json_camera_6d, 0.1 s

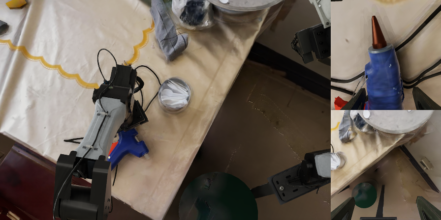R 330 -161 825, -18 -15 97, 92 -38 11, 92. L -113 44 1064, 0 29 96, 90 -43 12, 71. Camera 1055, 0 -29 -96
{"right": {"position": [0.330, -0.161, 0.825], "rotation": [-0.352, -0.914, -0.204, 0.918, -0.379, 0.113], "gripper": 0.092}, "left": {"position": [-0.113, 0.044, 1.064], "rotation": [-0.446, -0.857, 0.259, 0.895, -0.428, 0.125], "gripper": 0.071}}

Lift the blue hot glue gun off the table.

{"right": {"position": [0.330, -0.162, 0.825], "rotation": [-0.352, -0.913, -0.205, 0.918, -0.379, 0.113], "gripper": 0.092}, "left": {"position": [-0.115, 0.056, 1.068], "rotation": [-0.446, -0.852, 0.275, 0.895, -0.423, 0.140], "gripper": 0.070}}
